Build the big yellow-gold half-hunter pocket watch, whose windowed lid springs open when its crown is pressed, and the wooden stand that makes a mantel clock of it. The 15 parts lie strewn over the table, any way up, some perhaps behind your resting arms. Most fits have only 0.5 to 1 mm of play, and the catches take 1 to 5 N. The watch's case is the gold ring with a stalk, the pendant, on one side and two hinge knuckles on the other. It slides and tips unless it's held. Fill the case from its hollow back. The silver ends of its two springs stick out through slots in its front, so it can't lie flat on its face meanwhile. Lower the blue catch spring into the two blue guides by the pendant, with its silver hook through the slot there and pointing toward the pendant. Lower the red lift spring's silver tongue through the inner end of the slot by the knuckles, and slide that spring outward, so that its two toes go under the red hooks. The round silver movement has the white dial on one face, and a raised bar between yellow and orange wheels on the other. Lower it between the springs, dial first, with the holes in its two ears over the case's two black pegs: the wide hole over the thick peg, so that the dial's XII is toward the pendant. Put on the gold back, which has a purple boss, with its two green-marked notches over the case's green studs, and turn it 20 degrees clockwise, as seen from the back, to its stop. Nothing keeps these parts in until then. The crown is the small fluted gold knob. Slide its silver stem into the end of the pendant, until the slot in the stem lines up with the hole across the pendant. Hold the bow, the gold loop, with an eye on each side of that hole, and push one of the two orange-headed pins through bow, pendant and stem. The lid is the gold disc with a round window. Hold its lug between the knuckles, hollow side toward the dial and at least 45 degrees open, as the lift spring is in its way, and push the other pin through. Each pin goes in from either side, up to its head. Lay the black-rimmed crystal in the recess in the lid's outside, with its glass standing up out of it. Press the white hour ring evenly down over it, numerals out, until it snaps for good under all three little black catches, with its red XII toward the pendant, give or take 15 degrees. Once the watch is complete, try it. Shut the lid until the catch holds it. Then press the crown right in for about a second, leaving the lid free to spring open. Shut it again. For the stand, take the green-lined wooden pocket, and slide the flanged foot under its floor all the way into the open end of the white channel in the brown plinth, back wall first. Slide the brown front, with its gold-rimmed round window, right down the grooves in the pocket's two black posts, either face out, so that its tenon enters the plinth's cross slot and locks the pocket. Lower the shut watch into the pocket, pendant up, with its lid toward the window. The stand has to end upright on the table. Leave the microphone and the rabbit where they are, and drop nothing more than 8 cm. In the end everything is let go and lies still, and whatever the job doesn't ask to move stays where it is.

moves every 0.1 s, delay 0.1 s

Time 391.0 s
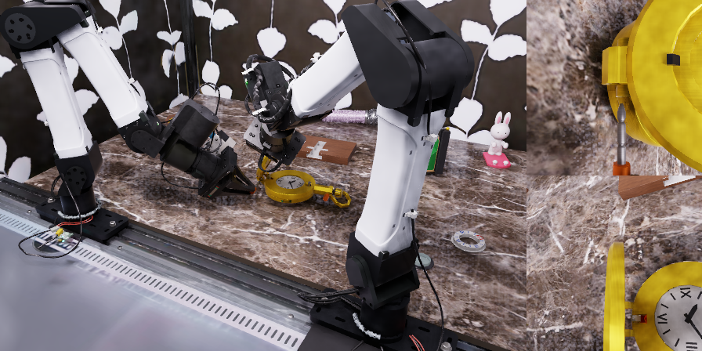C528 R504604468496562578584544469011 L493625462576561524565428478009

R506499497
R506500497
R506500497
R505499498
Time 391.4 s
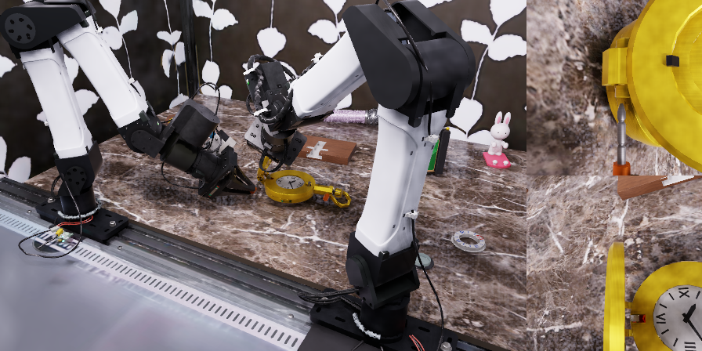C528 R504605467496562578584545469011 L493625462576561524565428477009

R505499498
R505499498
R505499498
R504500498
R502500499
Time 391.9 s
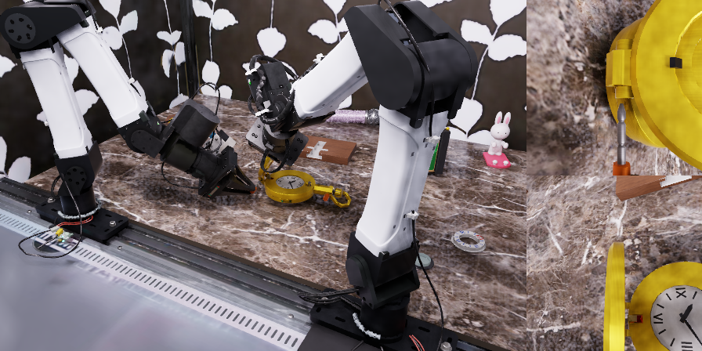C528 R505604467496562578584545469011 L493625462576561524565428478009

hold
hold
hold
R501500500 L501500500
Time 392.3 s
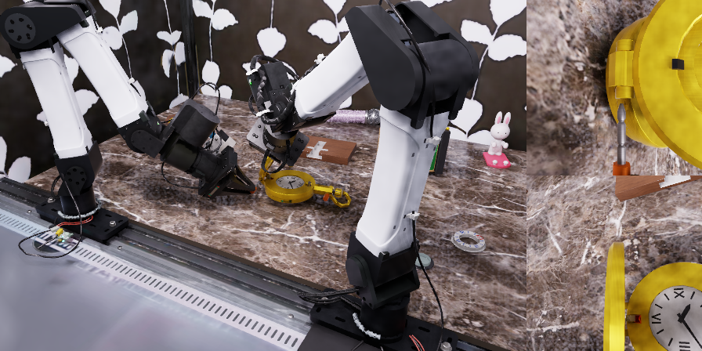C528 R505604467496562578584544469011 L493624462576561524565427478009

R502500500
R502500499
R503500499 L501501500
R502499500 L501502502
R502499500 L501501504
L502500505500499500491
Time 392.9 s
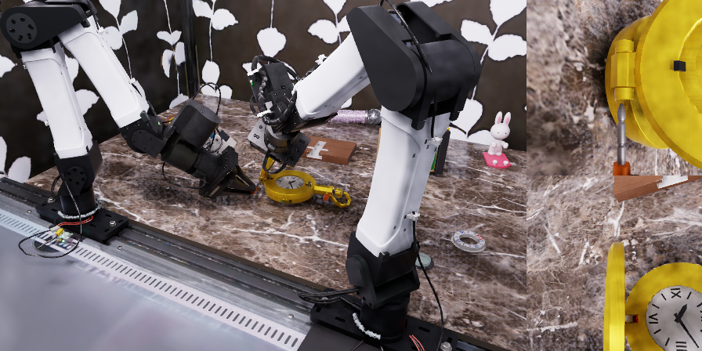C528 R506605467496562578584544469011 L493625462575561524565428478009

L502499504
L502499505
L502499505
L501500504
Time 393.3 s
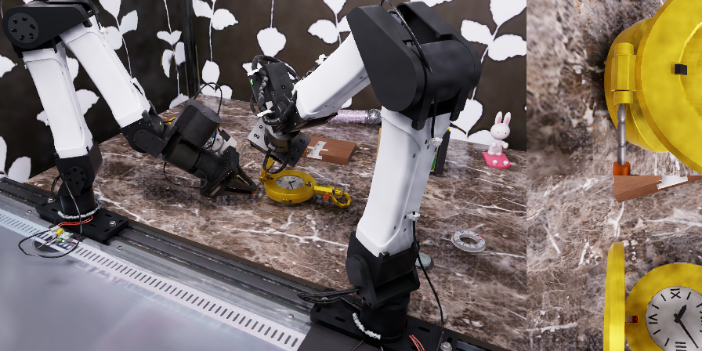C528 R506604467496562579584544469011 L494625462575561525566428478009

L501500503
L500500502
hold
hold
hold
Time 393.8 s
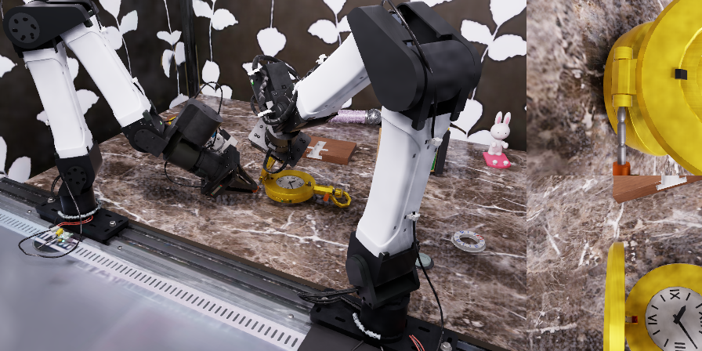C528 R506604467497562579584544469011 L494624463575561525565427479009

hold
hold
hold
R499501500 L500501500
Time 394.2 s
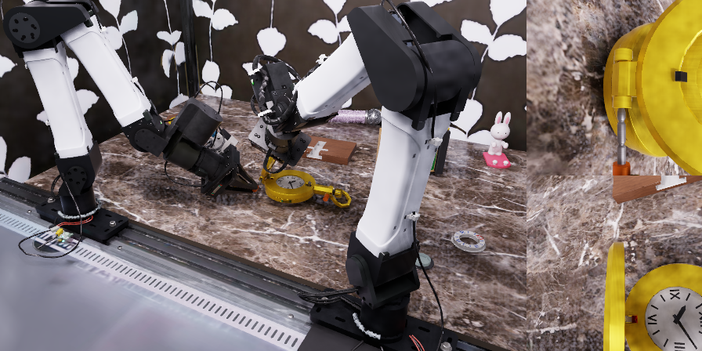C528 R506604467497562579584544469011 L494624463576561525565427478009

L500501501
L500501502
L500501502
L500501503501500501491
L500501503
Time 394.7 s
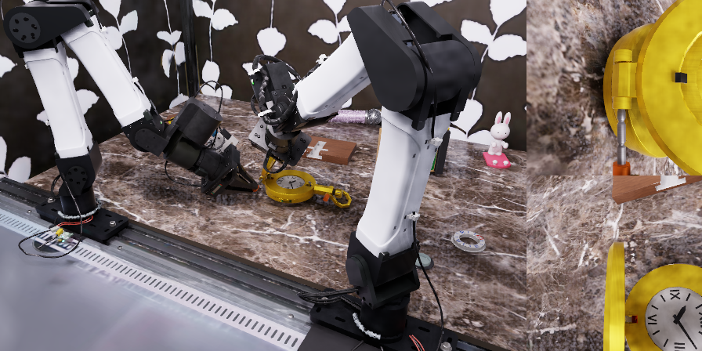C528 R506604467497562579584544469011 L494624463576561524565427478009

L501501504
L501501505
L502501505
L502501506
